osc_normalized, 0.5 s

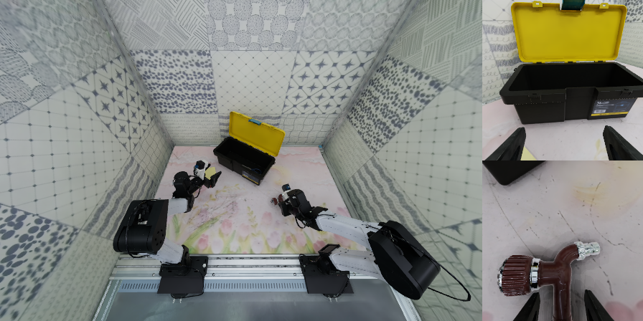R 276 -181 34, 59 17 -79, 29 -96 1, 45. L 405 201 173, 77 -63 -10, -63 -78 1, 79. Camera -44 61 802, 63 -1 -78, -1 -100 1

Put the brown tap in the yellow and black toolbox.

[0.007, 0.003, -0.062, 0.000, 0.000, 0.000, -0.03, 0.000, 0.000, 0.000, 0.000, 0.000, 0.000, -0.83]
